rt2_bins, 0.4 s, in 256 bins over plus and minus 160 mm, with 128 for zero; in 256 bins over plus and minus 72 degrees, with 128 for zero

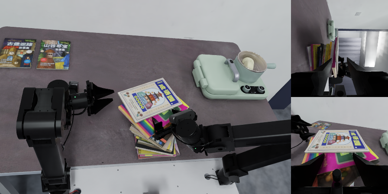R 189 -55 162, 84 34 -42, 37 -93 0, 87. L 274 135 168, 21 -98 0, 2 0 100, 45. Camera -251 201 839, 60 -23 -77, -14 -97 18

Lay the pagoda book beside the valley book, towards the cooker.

0 128 127 129 128 128 128 0 132 112 127 130 128 128 126
